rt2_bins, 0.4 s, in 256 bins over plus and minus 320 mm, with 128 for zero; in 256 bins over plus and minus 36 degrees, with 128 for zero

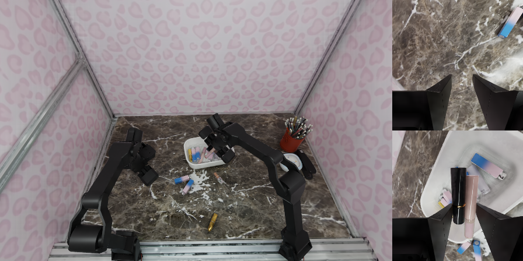R 420 -28 108, 35 23 -91, -62 -67 -41, 31. L 298 282 131, 25 -1 -97, -69 -71 -17, 32. Camera -112 56 884, 64 -1 -77, -2 -100 0

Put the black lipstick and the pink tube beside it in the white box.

0 135 130 128 135 125 116 255 128 128 128 128 128 128 161
